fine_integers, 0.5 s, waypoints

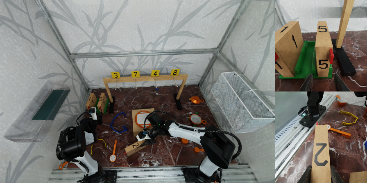R 165 54 105, -37 77 -51, 91 42 -1, 28. L 410 378 80, 96 -6 -26, -6 -100 2, 37. Camera -54 50 869, 65 1 -76, -2 -100 -3
16537,5437,10462,-11761,-18392,-6543,2769,40960,37849,8043,24525,-540,18848,3702

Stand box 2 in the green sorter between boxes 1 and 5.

15897,4810,12975,-11805,-18307,-6674,0,41034,37844,8129,24518,-523,18753,3728
